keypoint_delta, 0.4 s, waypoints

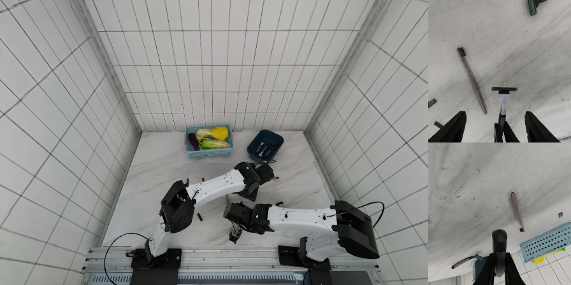R 109 815 296, -11 82 55, -89 -33 31, 12. L 125 758 357, 5 96 28, 93 6 -36, 62. Camera 892, -1 76 65, 100 1 0

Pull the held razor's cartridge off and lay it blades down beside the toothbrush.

R500500500490495505512503498 L512506500499502496493497504
